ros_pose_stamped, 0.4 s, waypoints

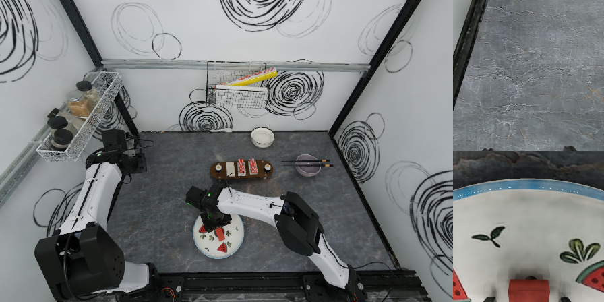R 206 94 25, 0 1 -100, 38 -92 -1, 44. L 377 400 193, 55 15 -82, 25 -97 -1, 47. Camera -57 67 800, 64 -2 -77, -1 -100 1
right_pose: {position: {x: 0.2064, y: 0.0945, z: 0.0249}, orientation: {x: -0.981, y: -0.194, z: -0.003, w: 0.005}}
right_gripper: {position: 0.0440}
left_pose: {position: {x: 0.3772, y: 0.3997, z: 0.1933}, orientation: {x: -0.947, y: -0.118, z: -0.296, w: 0.041}}
left_gripper: {position: 0.0471}

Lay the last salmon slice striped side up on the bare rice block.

right_pose: {position: {x: 0.2062, y: 0.0942, z: 0.0255}, orientation: {x: -0.982, y: -0.190, z: -0.005, w: 0.007}}
right_gripper: {position: 0.0151}
left_pose: {position: {x: 0.3741, y: 0.3772, z: 0.1911}, orientation: {x: -0.931, y: -0.144, z: -0.333, w: -0.024}}
left_gripper: {position: 0.0470}
